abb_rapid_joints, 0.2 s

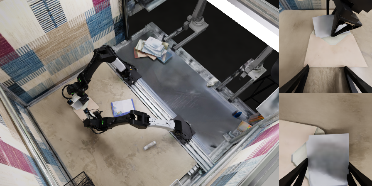R joints -6 109 67 -26 1 -19, 420 -345 25, 37 -5 -93, 21 -97 14, 85. L joints -40 153 124 -15 36 32, 429 -190 13, 5 -82 -57, -100 -6 -1, 85. Camera 485 467 1491, -28 -35 -89, -77 63 0
T_ROB_R: MoveAbsJ [-5.7,108.8,67.4,-25.8,0.7,-18.9], vmax, fine, tool0;
T_ROB_R: g_MoveTo 85.1;
T_ROB_L: MoveAbsJ [-39.8,152.9,123.7,-15.1,35.8,31.9], vmax, fine, tool0;
T_ROB_L: g_MoveTo 85.2;

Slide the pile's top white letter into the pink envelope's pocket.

T_ROB_R: MoveAbsJ [-5.2,109.5,68.6,-25.9,0.0,-18.7], vmax, fine, tool0;
T_ROB_R: g_MoveTo 72.0;
T_ROB_L: MoveAbsJ [-39.8,153.2,124.3,-16.3,35.9,30.9], vmax, fine, tool0;
T_ROB_L: g_MoveTo 85.1;
